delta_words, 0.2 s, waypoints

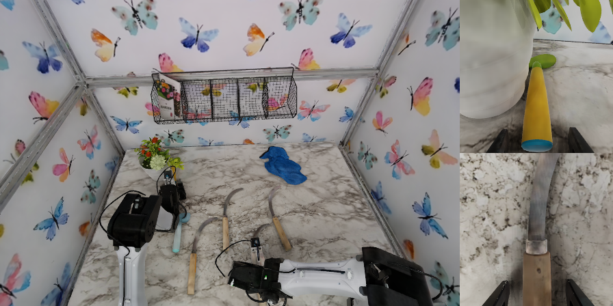R 81 815 203, -3 93 36, 99 -1 12, 50. L -265 815 579, -19 29 94, 98 0 20, 51. Camera 831, -1 73 68, 100 1 0

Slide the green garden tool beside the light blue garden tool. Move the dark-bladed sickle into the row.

R down 1 away 2 tipaway 0 close 1 L left 2 up 1 away 4 tipaway 1 cw 1 open 1
